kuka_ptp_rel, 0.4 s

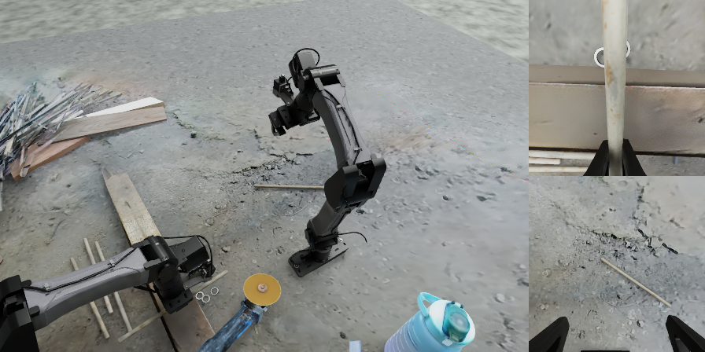R joints -13 77 102 -86 -6 -12, 275 -441 345, 49 1 -87, 2 -100 0, 92. L joints -81 115 94 -71 1 2, 59 36 96, -1 6 -100, -99 -11 0, 13. Camera -294 -22 902, 58 -34 -74, -51 -86 0

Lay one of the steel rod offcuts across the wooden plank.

L: PTP_REL {A1 0.13, A2 -0.15, A3 -0.27, A4 0.28, A5 0.50, A6 0.37}
L: GRIP(0.0)
